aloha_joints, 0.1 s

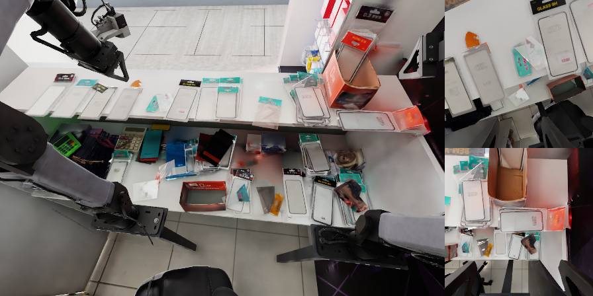R joints -13 75 99 -84 -5 -12, 273 -354 226, 49 -2 -87, 0 -100 2, 92. L joints 9 88 101 -85 7 28, 312 340 173, 31 -6 -95, -34 -94 -5, 48. Camera -83 -8 474, 52 11 -84, 12 -99 -6
[0.157, 1.539, 1.757, -1.478, 0.123, 0.489, 0.52, -0.223, 1.317, 1.729, -1.465, -0.081, -0.210, 1.00]

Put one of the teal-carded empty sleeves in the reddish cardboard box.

[0.119, 1.655, 1.839, -1.481, 0.121, 0.703, 0.52, -0.223, 1.317, 1.729, -1.465, -0.081, -0.210, 1.00]
